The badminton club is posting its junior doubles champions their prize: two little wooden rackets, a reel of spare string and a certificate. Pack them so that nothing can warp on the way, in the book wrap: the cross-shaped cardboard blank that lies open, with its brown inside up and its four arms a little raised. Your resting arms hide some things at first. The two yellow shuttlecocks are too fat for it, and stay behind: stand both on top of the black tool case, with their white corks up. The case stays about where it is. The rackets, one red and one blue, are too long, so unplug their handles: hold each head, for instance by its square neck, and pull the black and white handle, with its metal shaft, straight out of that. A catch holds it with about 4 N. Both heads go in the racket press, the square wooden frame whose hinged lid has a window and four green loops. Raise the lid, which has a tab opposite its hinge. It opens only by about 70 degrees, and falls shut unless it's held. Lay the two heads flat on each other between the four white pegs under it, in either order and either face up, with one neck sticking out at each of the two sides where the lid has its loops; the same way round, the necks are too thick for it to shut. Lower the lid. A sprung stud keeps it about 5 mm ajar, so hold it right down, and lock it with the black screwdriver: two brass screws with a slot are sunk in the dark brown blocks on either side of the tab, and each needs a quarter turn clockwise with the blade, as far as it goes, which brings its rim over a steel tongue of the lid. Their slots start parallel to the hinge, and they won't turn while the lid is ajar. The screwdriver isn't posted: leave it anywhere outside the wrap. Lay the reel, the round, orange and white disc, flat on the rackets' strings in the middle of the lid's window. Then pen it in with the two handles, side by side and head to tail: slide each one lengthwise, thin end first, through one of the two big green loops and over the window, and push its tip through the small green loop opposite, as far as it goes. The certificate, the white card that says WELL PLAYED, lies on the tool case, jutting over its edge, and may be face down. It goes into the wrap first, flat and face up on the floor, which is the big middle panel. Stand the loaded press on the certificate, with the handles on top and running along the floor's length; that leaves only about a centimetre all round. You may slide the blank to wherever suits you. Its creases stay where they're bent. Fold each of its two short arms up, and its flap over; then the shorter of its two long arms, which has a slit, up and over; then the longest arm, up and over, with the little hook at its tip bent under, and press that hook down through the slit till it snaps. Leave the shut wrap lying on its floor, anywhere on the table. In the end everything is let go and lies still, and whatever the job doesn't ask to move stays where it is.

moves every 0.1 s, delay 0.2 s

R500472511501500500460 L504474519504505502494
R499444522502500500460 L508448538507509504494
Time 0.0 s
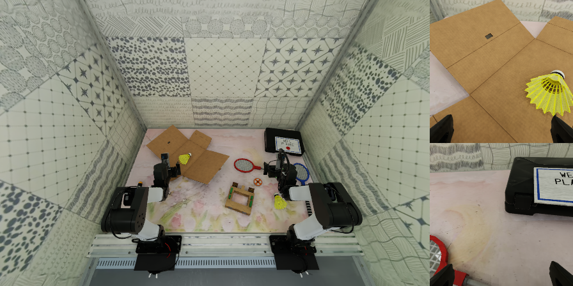C550 R589696375495541591600504503092 L437695374494543590600500506091

R500466490482500500478 L516447542501520507500
R501505449460500499500 L523460533492530510500
R501516439448501499500 L529498510479538510500
R500502451447501499500 L536525496471543509500
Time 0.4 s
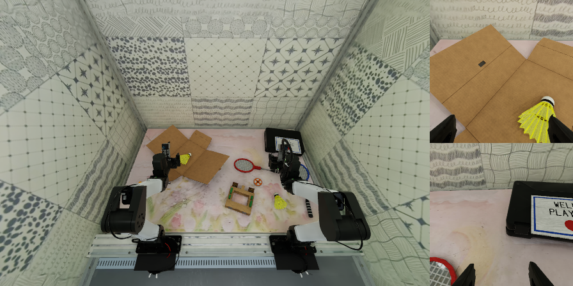C550 R588679378495543590600504503051 L439680387504539592600505494086

R501493454447501499500 L535548481469539504500
R501498445447500499500 L532561468468533501500
R501535421437500499500 L523547468477523499500
R502558404429501499500 L515523479487514498500
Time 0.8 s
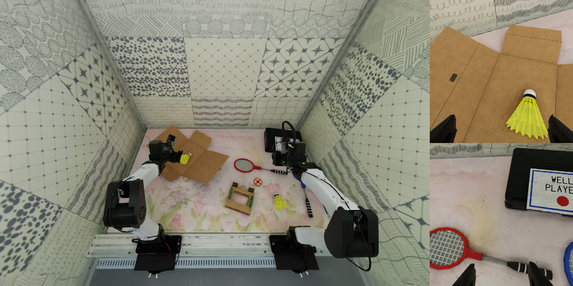C550 R589670372496574567600504501051 L447688386530562573591505458086

R502555398428501498500 L508502493496508498500
R502543400432501498500 L504495500500505499500
R502526415445501499500 L503494502501503499500
R501513429456501499500 L502494503501503499500
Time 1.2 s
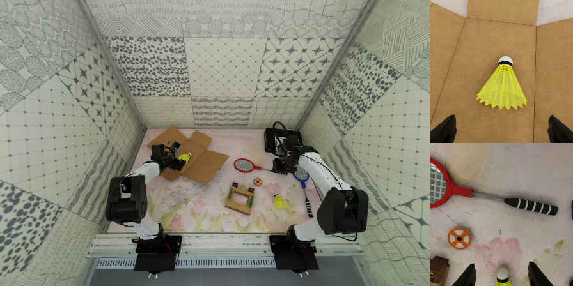C550 R589688350498600509600502499051 L450695380537570561586499449086

R500500452472500499500 L501496502
R500493469483500499500 L501497502
R500491480490500500500
R500492484492500500500 L501502499
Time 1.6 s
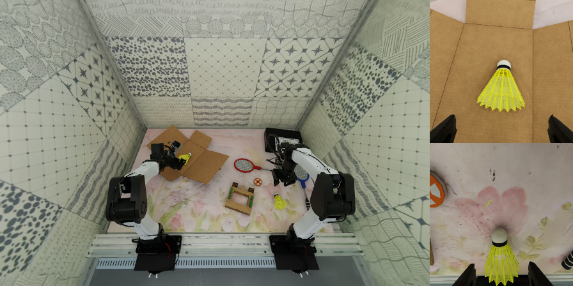C550 R590693337499597478600501498051 L451693381539568562585499447086

R500493486493500500500
R500493486493500500500
R500494488494500500500
R500496490495500500500
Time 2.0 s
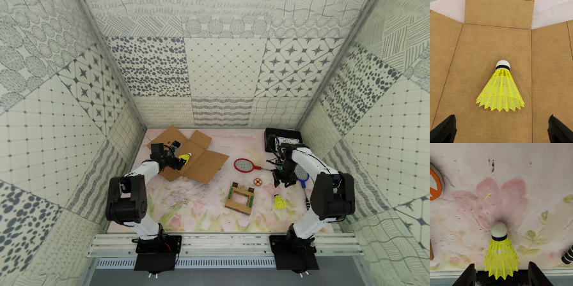C550 R590692335499597475600501498051 L451693381539569561585498447086

R500498493496500500500
R500499496
hold
hold
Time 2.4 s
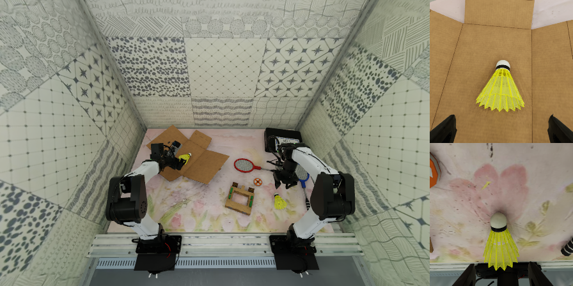C550 R590691333499596471600501498051 L451693381539569561585498447086

hold
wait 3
L501506504500502500500
L503511507501504499500
L507519515502507499500
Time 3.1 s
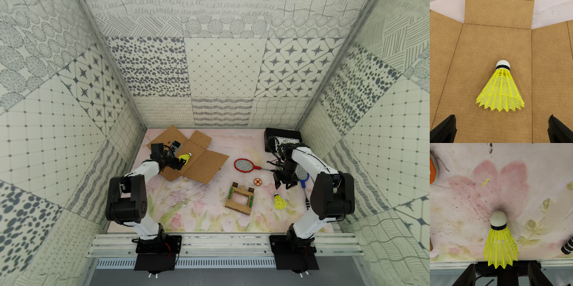C550 R590691332499596470600501498051 L451694381539569561585498447086

L510519522505510498500
L512514525507508499500
L513509525507506499500
L511501521507504499500
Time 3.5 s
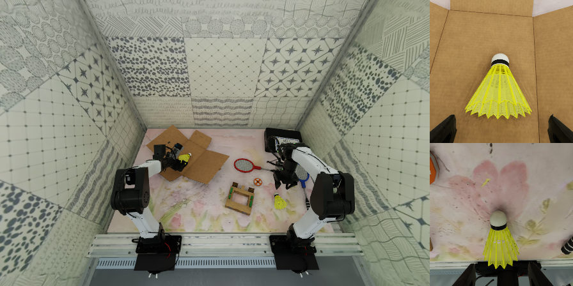C550 R590691332499596470600501498051 L453705384544570556581495442086

L511497519507503499500
L508494513506502500500
L506493509505502500500
L504493507504501500500
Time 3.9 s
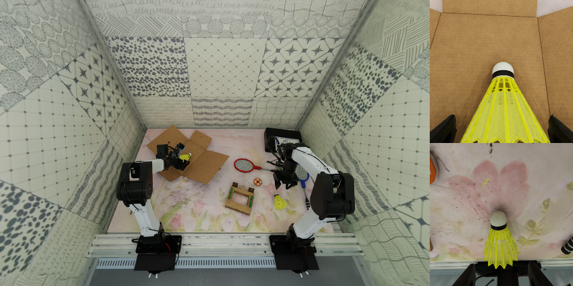C550 R590691332499596470600501498051 L455707388545569557580497440086

L503493506503501500500
L503494505
L503494505
L502496504
